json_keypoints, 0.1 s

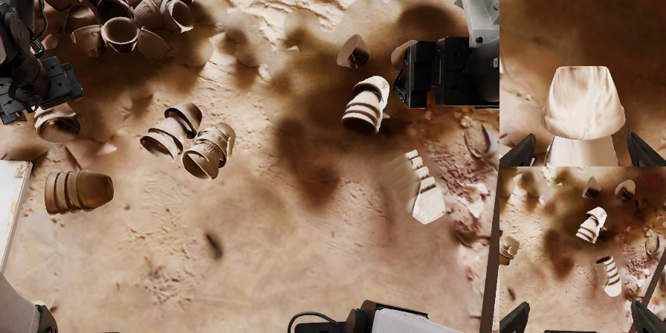R 273 -274 302, 46 1 -89, 1 -100 -1, 92. L 404 276 50, 19 9 -98, 43 -90 0, 83. Camera 7 -12 681, 40 -8 -91, -5 -100 7
{"right": {"points": [218.5, -275.4, 408.3, 272.7, -217.7, 302.2, 273.7, -329.5, 300.8]}, "left": {"points": [381.2, 265.0, 167.1, 426.6, 229.5, 50.1, 382.1, 321.9, 49.7]}}

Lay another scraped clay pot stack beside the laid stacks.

{"right": {"points": [218.5, -275.3, 408.4, 272.8, -217.6, 302.4, 273.8, -329.4, 301.0]}, "left": {"points": [384.8, 263.8, 160.2, 426.1, 230.0, 42.4, 385.6, 317.8, 42.7]}}
